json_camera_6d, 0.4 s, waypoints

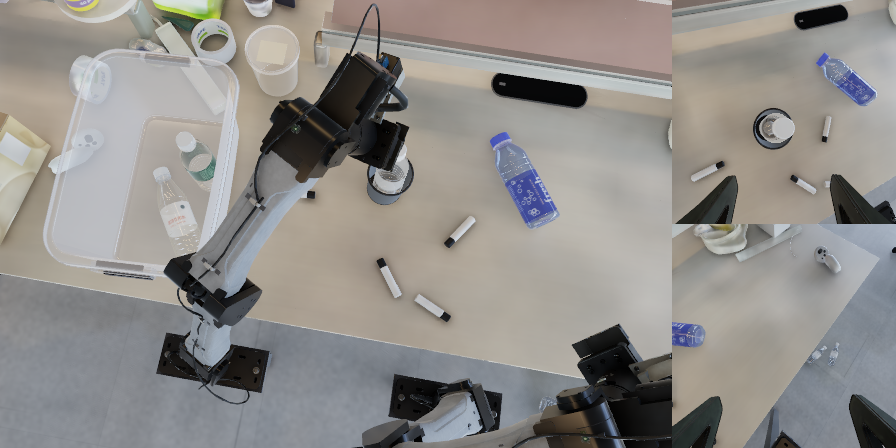R 409 197 710, 62 -11 77, 47 84 -26, 92. L 69 -136 805, 43 -13 89, 84 42 -34, 67. Camera 1064, 0 -24 -97
{"right": {"position": [0.409, 0.197, 0.710], "rotation": [0.621, -0.529, -0.578, 0.473, 0.841, -0.262], "gripper": 0.092}, "left": {"position": [0.069, -0.136, 0.805], "rotation": [0.334, -0.897, -0.288, 0.839, 0.423, -0.343], "gripper": 0.067}}

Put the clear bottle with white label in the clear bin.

{"right": {"position": [0.409, 0.196, 0.710], "rotation": [0.624, -0.527, -0.577, 0.471, 0.843, -0.260], "gripper": 0.092}, "left": {"position": [0.101, -0.136, 0.857], "rotation": [0.546, -0.738, -0.398, 0.752, 0.640, -0.157], "gripper": 0.068}}
